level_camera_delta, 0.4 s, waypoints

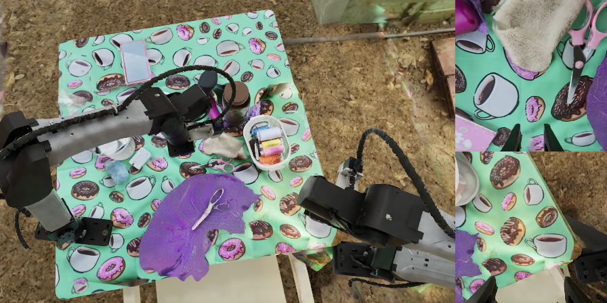R 214 671 97, -1 97 23, 92 10 -38, 67. L -120 752 280, 8 99 6, 23 4 -97, 24. Camera 810, -1 94 33, 100 1 0

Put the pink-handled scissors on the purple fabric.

R500500500500500500501 L583501447495544493499
